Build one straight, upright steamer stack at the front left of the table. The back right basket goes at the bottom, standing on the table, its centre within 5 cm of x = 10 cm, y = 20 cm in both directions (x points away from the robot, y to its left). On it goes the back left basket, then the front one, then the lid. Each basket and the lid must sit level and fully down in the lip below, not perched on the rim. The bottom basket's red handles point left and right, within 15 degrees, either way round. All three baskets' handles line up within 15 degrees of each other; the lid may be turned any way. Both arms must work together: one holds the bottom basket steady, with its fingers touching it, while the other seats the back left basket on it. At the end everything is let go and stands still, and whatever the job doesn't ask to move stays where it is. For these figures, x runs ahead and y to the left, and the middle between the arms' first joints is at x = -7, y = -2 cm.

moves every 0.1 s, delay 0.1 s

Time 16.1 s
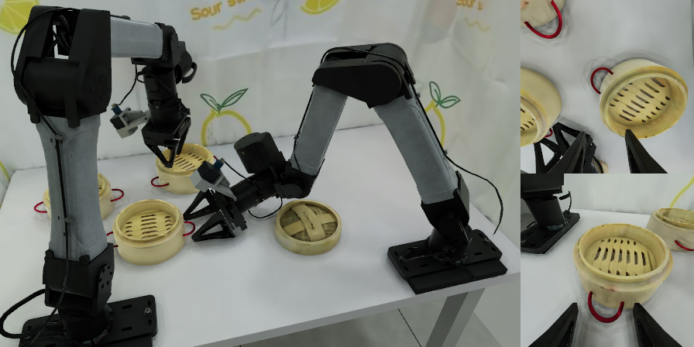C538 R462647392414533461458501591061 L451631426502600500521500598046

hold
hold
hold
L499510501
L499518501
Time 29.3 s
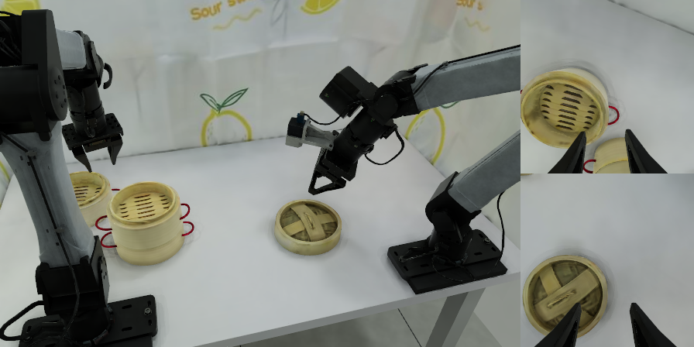C538 R525634411453587515528499596055 L415631420493599511585500553045

R500517500500499500469 L499517500
R499517501500499500484 L499519499
R495515503 L499522498
R493511504501499503500 L500519500
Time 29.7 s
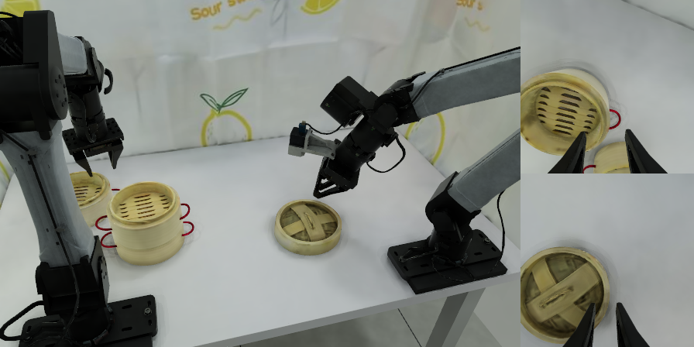C538 R526639410455588513529500596024 L415634420493599511585500553045

R493512504502499503500 L500518501
R494508503501499503500 L500514500
R492506503501498503500 L500512500
R492505504501498503500 L500512499
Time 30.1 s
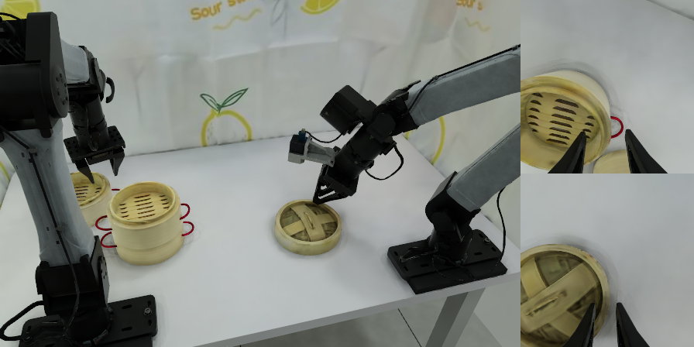C538 R526643411455588514529500596024 L415638420493599511585500553045

R493507502501498502500 L501513499
R494509501 L501515498
R494508501501498502500 L501514498
R494505501501498502500 L501510498
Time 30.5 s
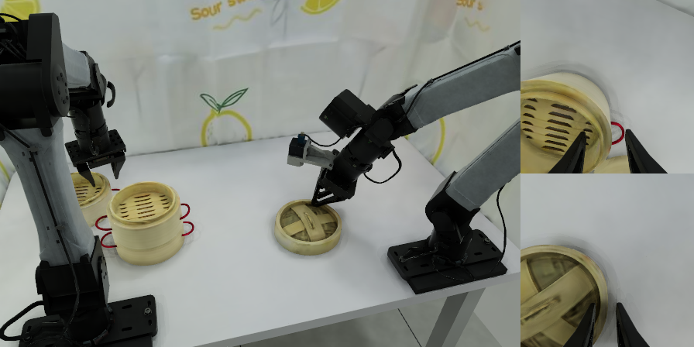C538 R526646411455588514529500596024 L415641420493599511585500553045

R494501501501498502500 L501507498
R495501500 L501505498
R495501500 L501505497
R496501500 L501505497
